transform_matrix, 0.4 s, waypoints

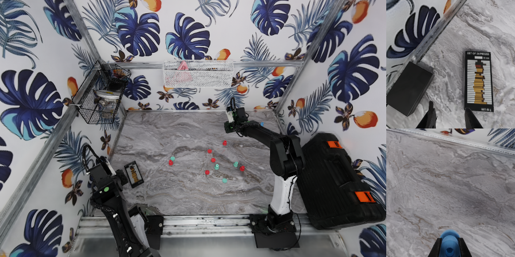R 522 -159 110, 65 18 -74, 27 -96 0, 16. L 175 426 157, 53 36 -77, 56 -83 0, 33. Camera -117 61 884, 63 0 -78, -1 -100 -1
right matrix: 0.709 0.265 0.653 0.522 0.198 -0.964 0.177 -0.159 0.676 0.004 -0.736 0.110; gripper: 0.016
left matrix: 0.639 0.557 0.531 0.175 0.427 -0.831 0.357 0.426 0.640 -0.001 -0.768 0.157; gripper: 0.033

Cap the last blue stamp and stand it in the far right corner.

right matrix: 0.773 -0.074 0.630 0.546 -0.055 -0.997 -0.049 -0.343 0.631 0.004 -0.775 0.090; gripper: 0.000
left matrix: 0.640 0.556 0.531 0.175 0.427 -0.831 0.355 0.426 0.639 -0.001 -0.769 0.157
